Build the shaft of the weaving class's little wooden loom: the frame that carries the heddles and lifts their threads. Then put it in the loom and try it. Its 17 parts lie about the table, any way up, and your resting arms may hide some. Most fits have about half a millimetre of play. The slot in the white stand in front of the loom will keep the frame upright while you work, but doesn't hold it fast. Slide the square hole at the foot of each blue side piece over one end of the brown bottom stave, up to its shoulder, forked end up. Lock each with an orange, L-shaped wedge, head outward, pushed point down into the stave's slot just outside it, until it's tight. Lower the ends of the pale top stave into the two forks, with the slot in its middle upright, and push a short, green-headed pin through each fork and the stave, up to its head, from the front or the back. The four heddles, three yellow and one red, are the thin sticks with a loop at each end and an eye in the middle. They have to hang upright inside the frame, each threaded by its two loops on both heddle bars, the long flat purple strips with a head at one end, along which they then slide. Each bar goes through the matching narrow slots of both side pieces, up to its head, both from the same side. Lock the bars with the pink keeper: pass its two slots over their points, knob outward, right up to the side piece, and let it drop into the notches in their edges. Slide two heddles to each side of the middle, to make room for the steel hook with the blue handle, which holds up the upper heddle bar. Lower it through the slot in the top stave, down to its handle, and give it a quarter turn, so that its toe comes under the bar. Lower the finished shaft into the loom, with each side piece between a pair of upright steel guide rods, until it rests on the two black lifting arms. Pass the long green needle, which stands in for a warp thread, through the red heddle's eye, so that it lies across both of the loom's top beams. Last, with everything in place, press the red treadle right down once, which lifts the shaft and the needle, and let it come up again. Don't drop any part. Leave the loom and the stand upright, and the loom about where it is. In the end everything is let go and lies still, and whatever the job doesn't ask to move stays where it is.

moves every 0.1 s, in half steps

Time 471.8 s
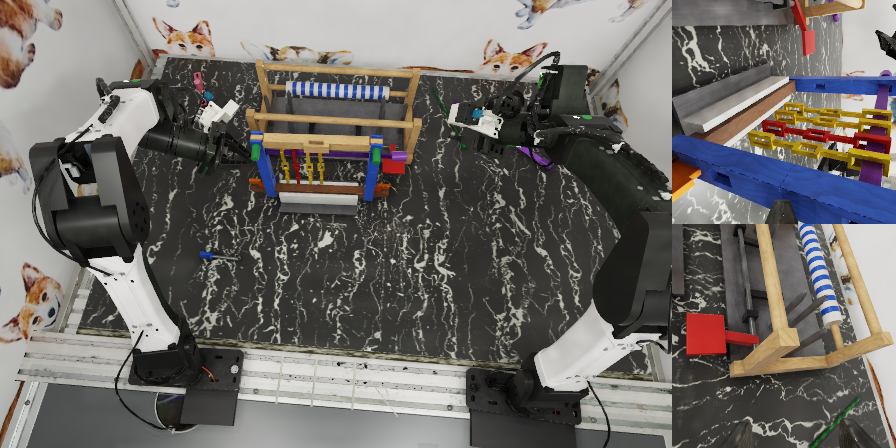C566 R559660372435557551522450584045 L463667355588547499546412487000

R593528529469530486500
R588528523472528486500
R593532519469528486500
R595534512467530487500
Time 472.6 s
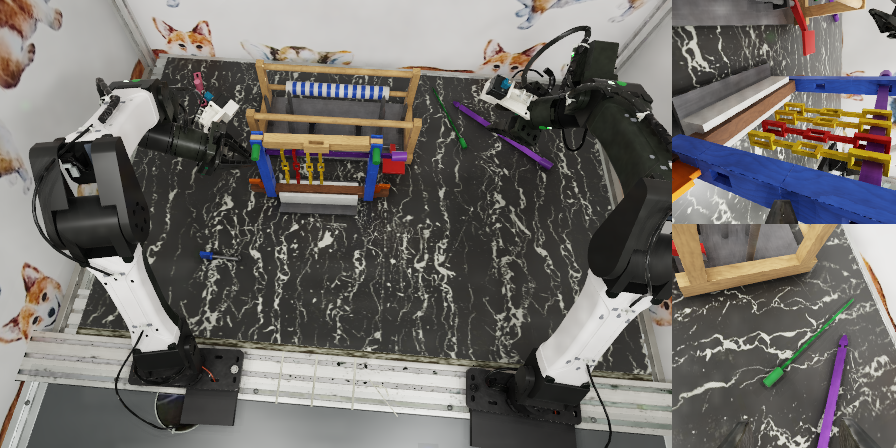C566 R583667381455574549540467586045 L463667355588547499546412487000

R597536488467528487500
R598536482465528487500
R591532480466524489500
R593534473466524489500
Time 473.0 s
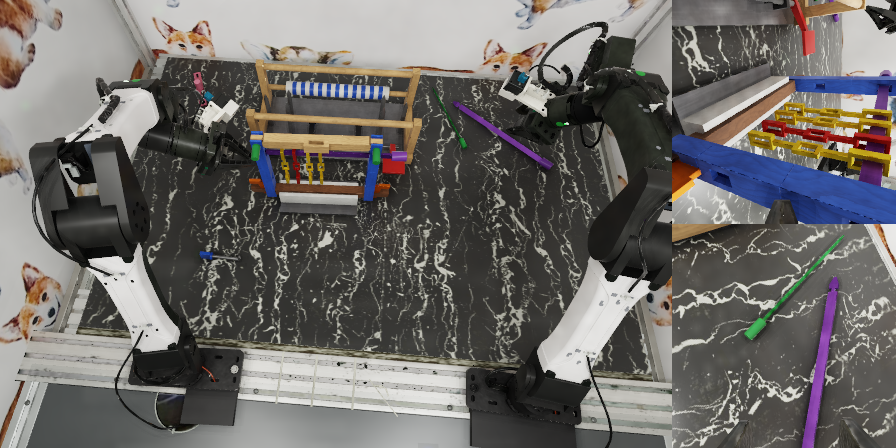C566 R595672382464582545549476584045 L463667355588547499546412487000

R597538465463526488500
R589536461464524490500
R592536456464524490500
R592536449461524489500
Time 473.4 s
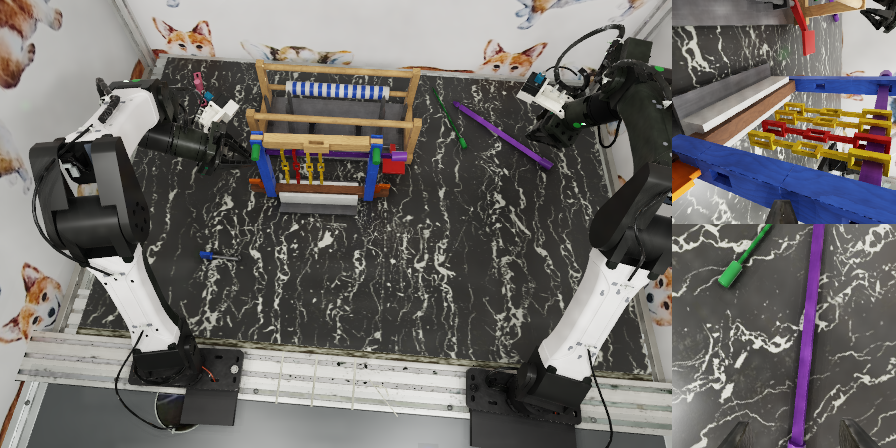C566 R608677381473589537558484580045 L463667355588547499546412487000

R586532448463522491500
R579532446463522491500
R569530442467518493500
R557526443468516495500
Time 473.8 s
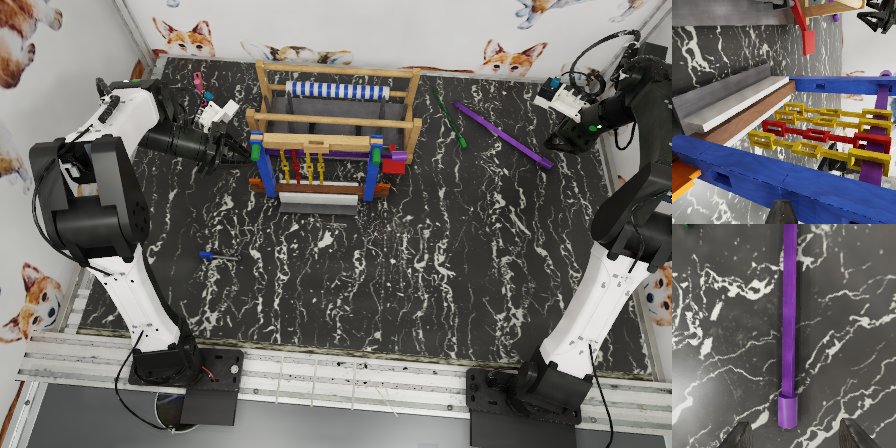C566 R618681377479594529565491575045 L463667355588547499546412487000

R549522446471512495500
R544516456476510496500
R531518461480508498500
R523520467483504498500
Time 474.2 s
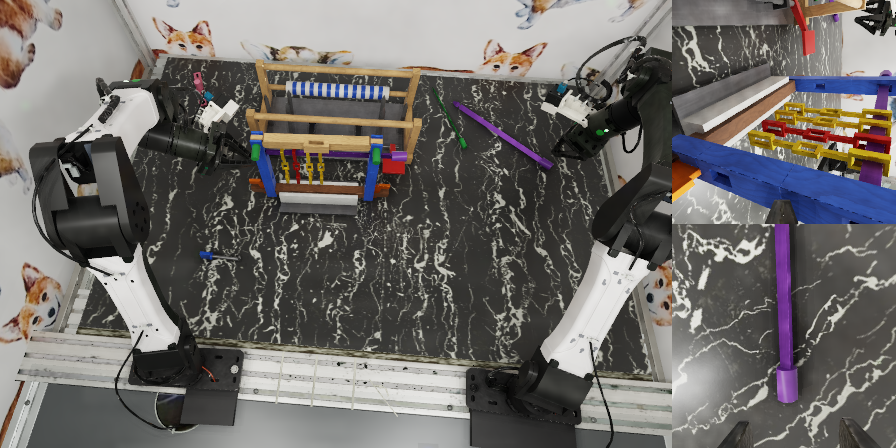C566 R623683374482596523569495573045 L463667355588547499546412487000

R518522474486504498500
R514524476487502500500
R516524478489502499500
R514524479489502499500
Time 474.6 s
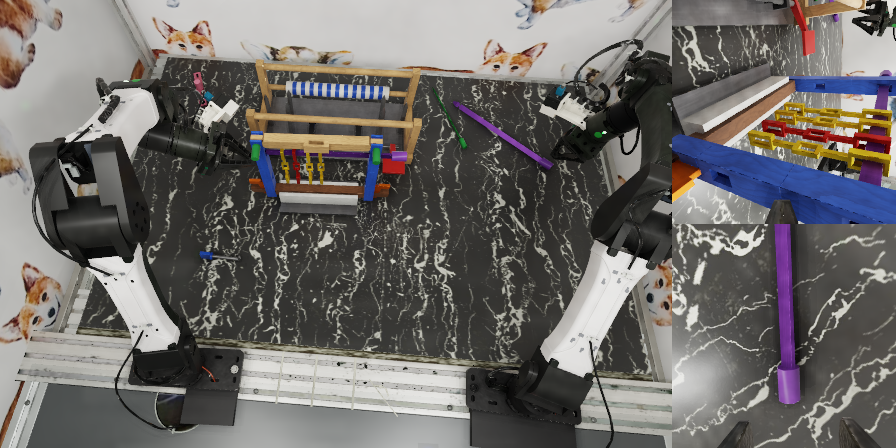C566 R623685374482596522569497572045 L463667355588547499546412487000

R514522479489502499500
R514520479489502499500
R516516478490502500500
R516514478492500499500
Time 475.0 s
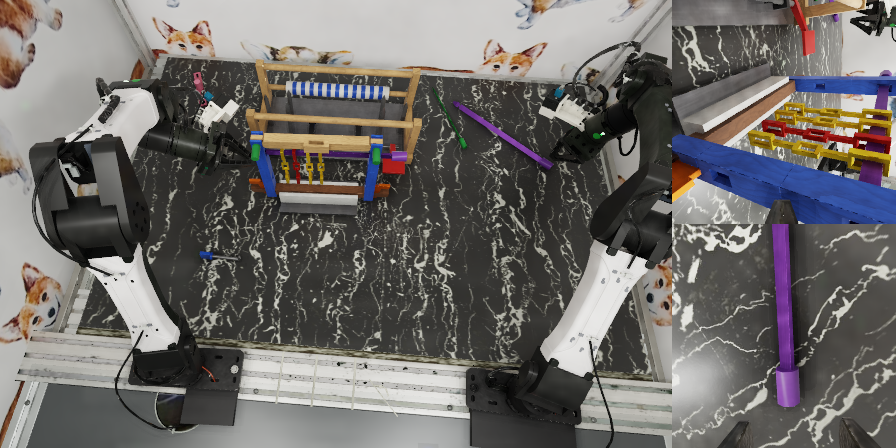C566 R623687374482596521569497572045 L463667355588547499546412487000

R514510479492500499500
R513510477492500499500
R513508477492500499500
R513508477492500499500
R513508477492500499500
R513508477492500499500
R513508477492500499500
R513506477492500499500
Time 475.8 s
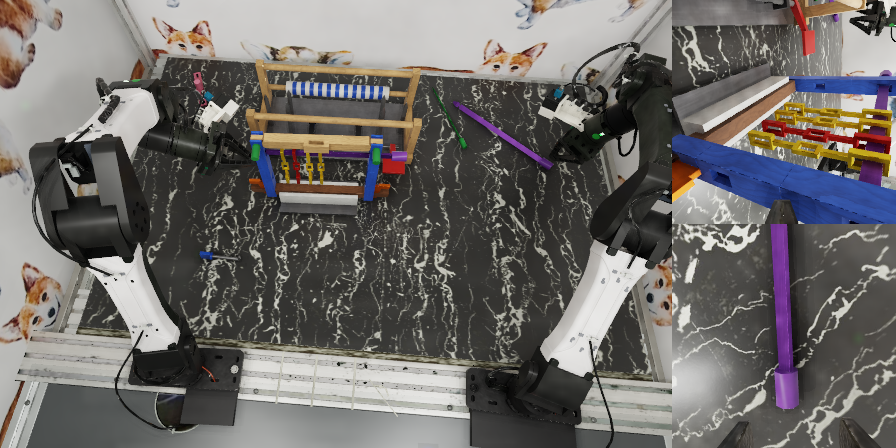C566 R624687374483596521570497572045 L463667355588547499546412487000

R513506477492500499500
R511506479492500499500
R508506478490500500500
R508506478490500500500
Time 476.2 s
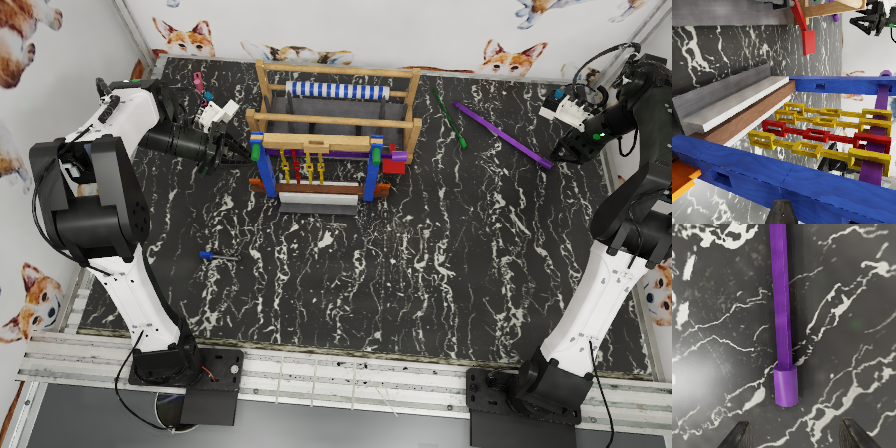C566 R624687374483596521570497572045 L463667355588547499546412487000

R510506480493500501500
R509504483493500501500
R509504483494500499500
R509504483494500499500
R509504483494500499500
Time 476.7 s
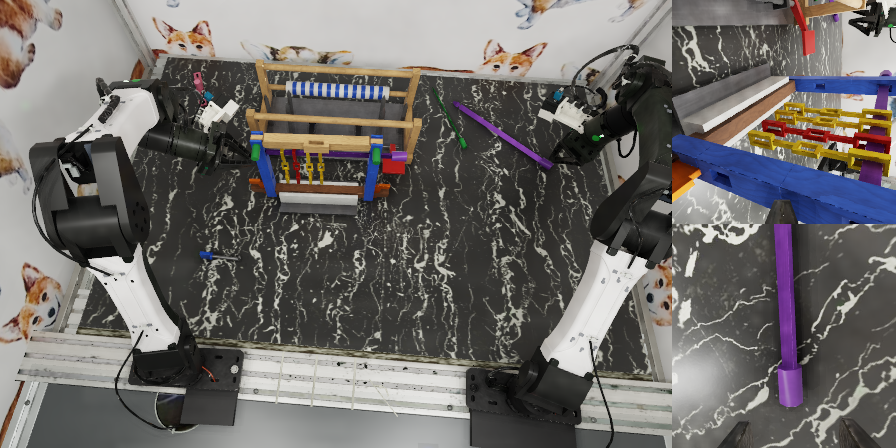C566 R624688373482596519570498572045 L463667355588547499546412487000

R511500484
R510498487
R510498487
R504498489
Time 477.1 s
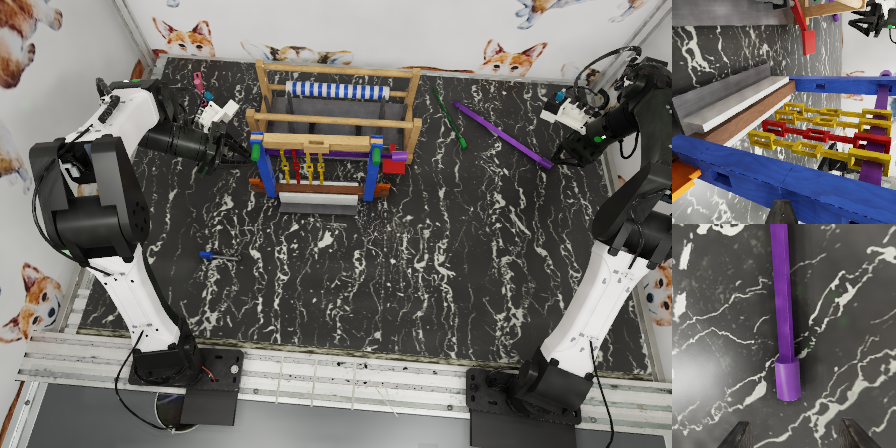C566 R625688373483597519570498571045 L463667355588547499546412487000

R500498490
R500498490
R498498491
R498496491
R499496493
R499496493
R499496493
R499496493
R499496493
R498496491
R499496493
R499496493
R499496493
R499496493
R498496491
R499496493
R499496493
R499496493
R495498496
R490500503500496500500
R488508507
R491514507
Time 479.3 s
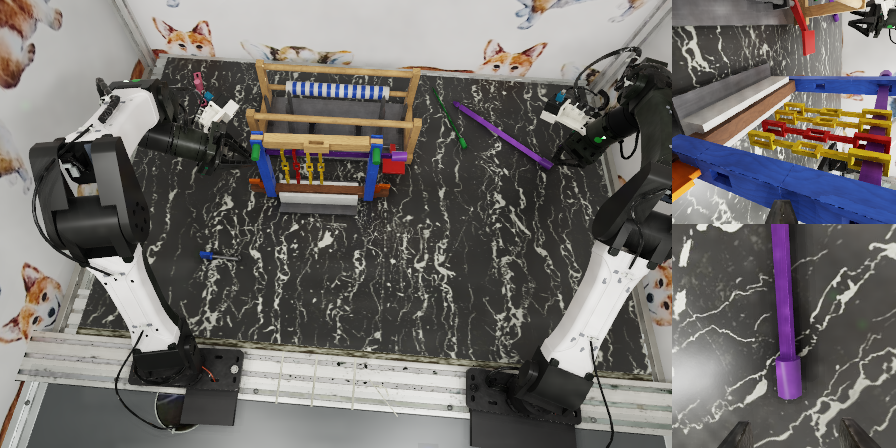C566 R625689372483597519570499571045 L463667355588547499546412487000

R489528509502496499500
R485538509499494498500
R485528509502494499500
R488524514
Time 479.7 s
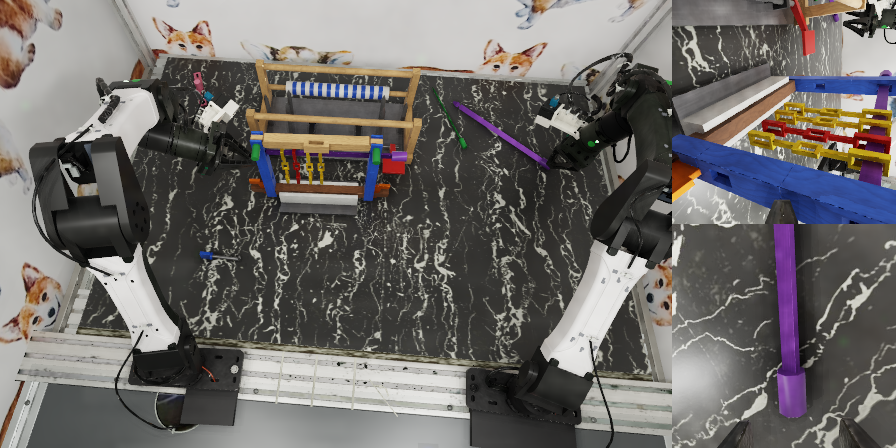C566 R624693373483597518570499572045 L463667355588547499546412487000

R491528512502498499500
R496524511
R497522512
R493528508
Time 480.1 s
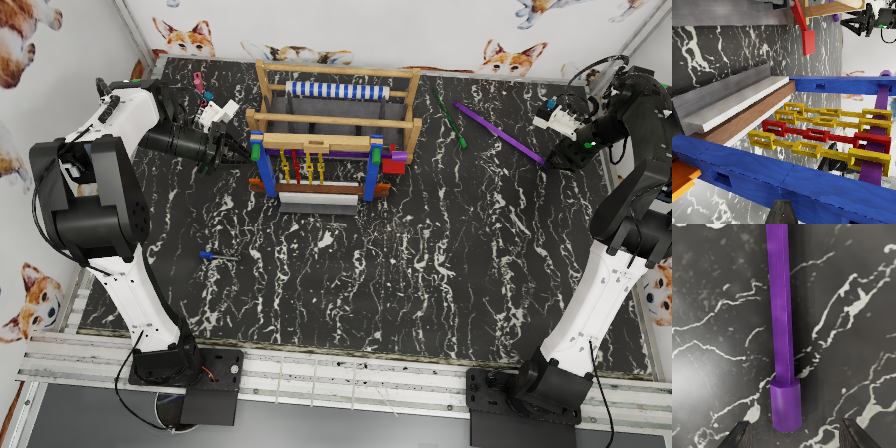C566 R624695374484597520570497572045 L463667355588547499546412487000

R491534502496500501500
R490536497
R490532497
R489524499
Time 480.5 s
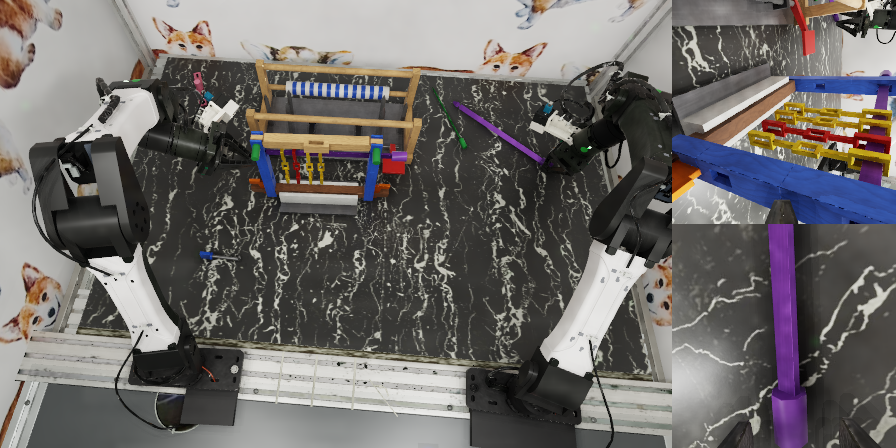C566 R624699373483597518570499572045 L463667355588547499546412487000

R491516502
R492508506498500501491
R492508503498500501491
R492508503498500501495
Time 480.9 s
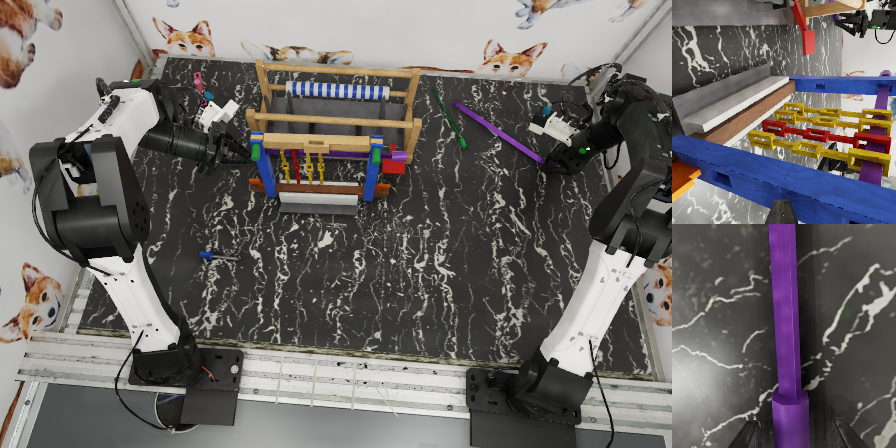C566 R624699373483597518570499572037 L463667355588547499546412487000

R492506503
R492506503
R492506503
R492506503498500501494
R492506503498500501494
R492506503
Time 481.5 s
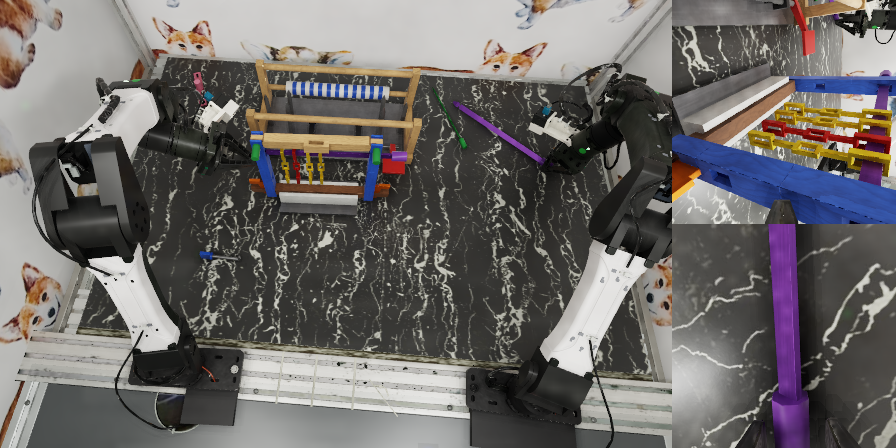C566 R624699373483597518570499572032 L463667355588547499546412487000

R492506503
R492506503
R492504503
R492502503500500500494
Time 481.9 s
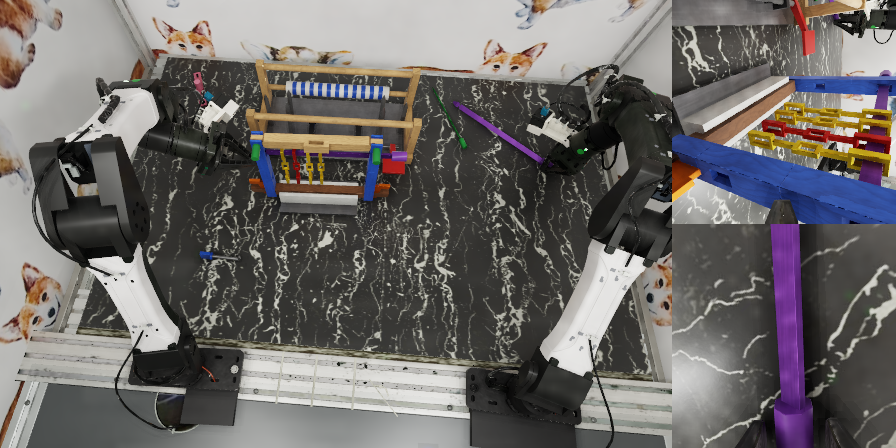C566 R623700373483597517570500572030 L463667355588547499546412487000

R495498504500500500494
R498496501
hold
hold
hold
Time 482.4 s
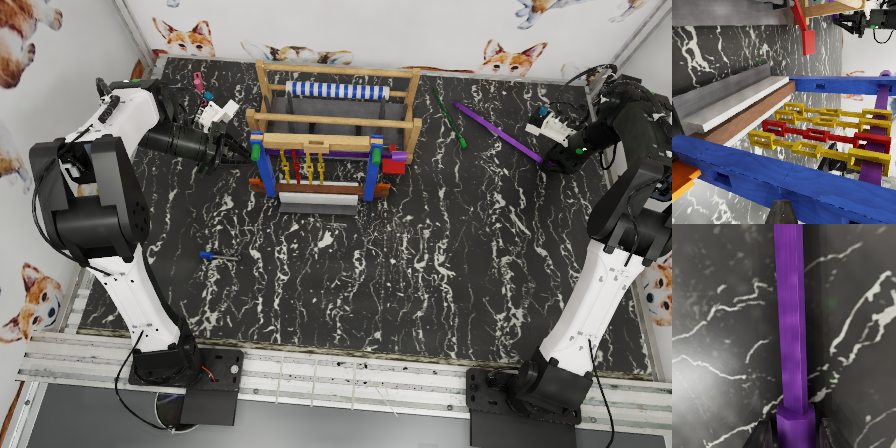C566 R623700373483597517570500572026 L463667355588547499546412487000

R500496500500500500474
R500496500500500500474
R500498500500500500484
R501498502500500500484
R501498502500500500484
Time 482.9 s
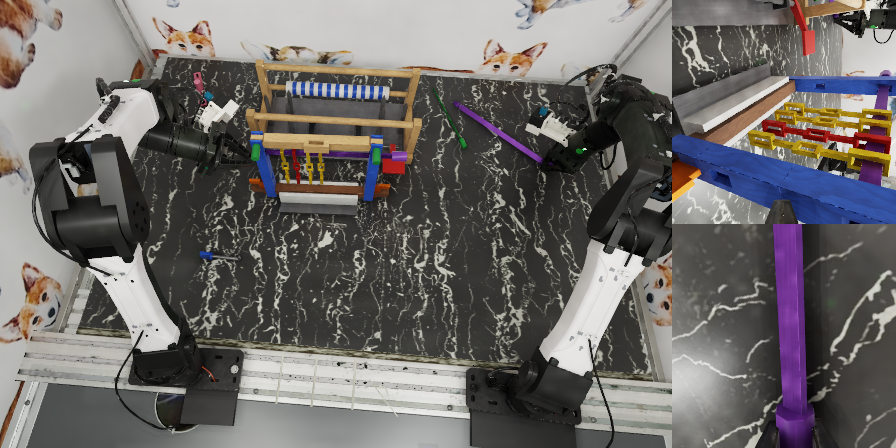C566 R623700373483597517570500572016 L463667355588547499546412487000

hold
hold
hold
hold
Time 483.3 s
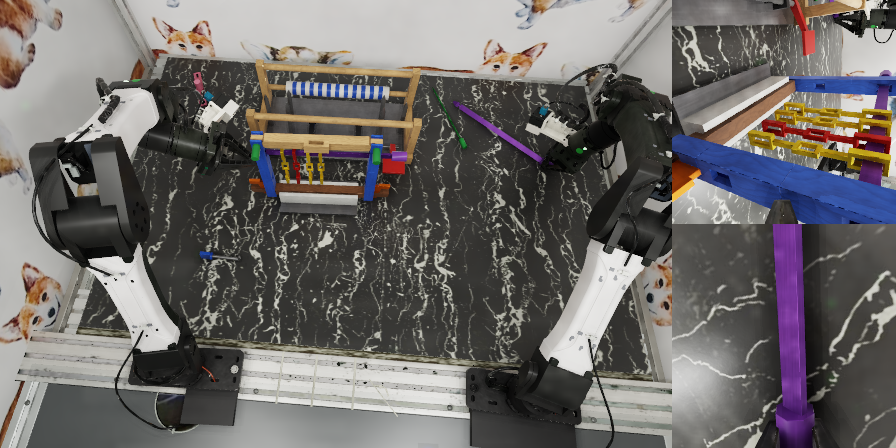C566 R623700373483597517570500572016 L463667355588547499546412487000

R501494502
R502490503
R501484502
R499480496
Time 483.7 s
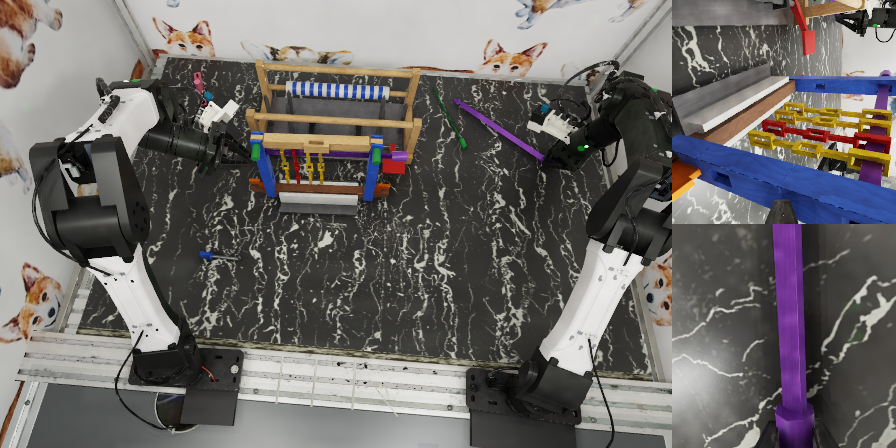C566 R623699374483597517570499572017 L463667355588547499546412487000

R497476492
R497468492496500501490
R495422496506496501490
R493384501514492499490
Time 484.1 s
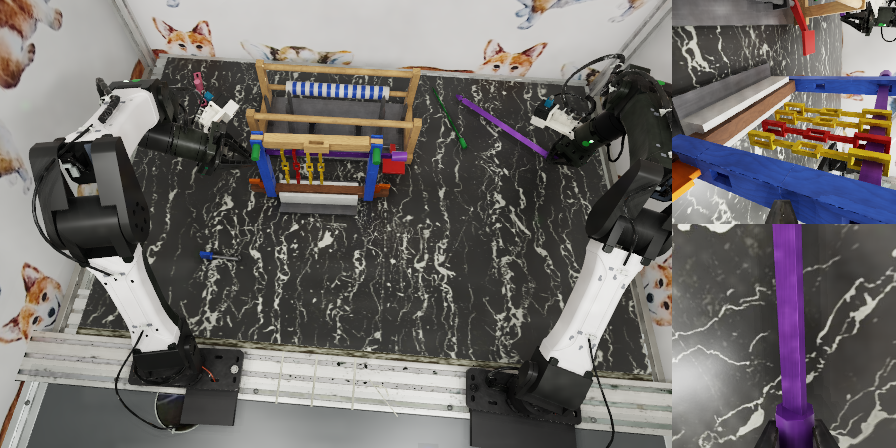C566 R623694374483597517570500572017 L463667355588547499546412487000

R488374481518484501490
R487356470527478499490
R482334464539470495490
R472330458547464492490
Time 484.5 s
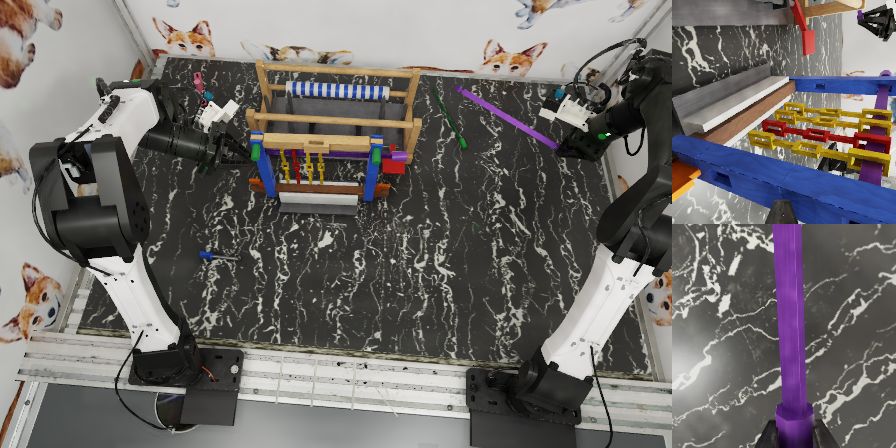C566 R620678369482596522562493578017 L463667355588547499546412487000

R471352459551462488490
R467378457551460488490
R461420467550458486490
R457444478552456485490
